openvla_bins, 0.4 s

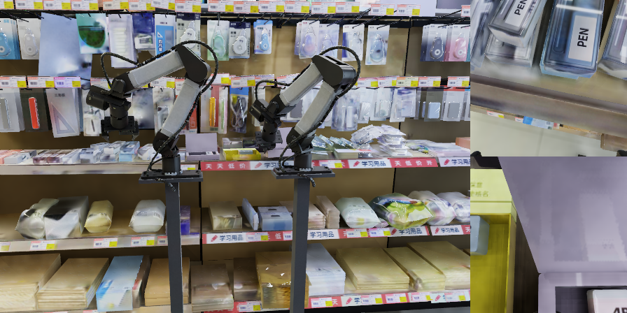R 127 -24 1467, -5 61 79, 99 -7 12, 9. L -419 -65 1312, -21 59 78, 95 -6 30, 83. Camera 329, 0 -98 -22

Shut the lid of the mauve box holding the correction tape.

125 122 130 133 128 131 0 129 128 128 128 127 128 228
